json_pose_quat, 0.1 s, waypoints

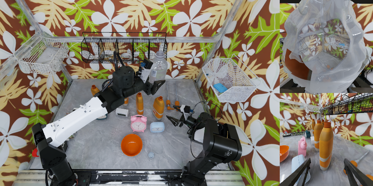R 340 -258 137, 57 82 -3, 82 -57 1, 84. L 368 -140 408, 57 -82 -10, -82 -57 0, 73. Camera -44 -58 800, 63 0 -78, 0 -100 0
{"right": {"position": [0.340, -0.258, 0.137], "rotation": [0.321, -0.634, -0.335, -0.618], "gripper": 0.084}, "left": {"position": [0.368, -0.140, 0.408], "rotation": [0.310, 0.659, -0.343, 0.594], "gripper": 0.073}}

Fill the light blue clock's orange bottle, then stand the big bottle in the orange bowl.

{"right": {"position": [0.360, -0.238, 0.137], "rotation": [0.322, -0.635, -0.335, -0.617], "gripper": 0.085}, "left": {"position": [0.368, -0.145, 0.393], "rotation": [0.309, 0.685, -0.334, 0.568], "gripper": 0.060}}
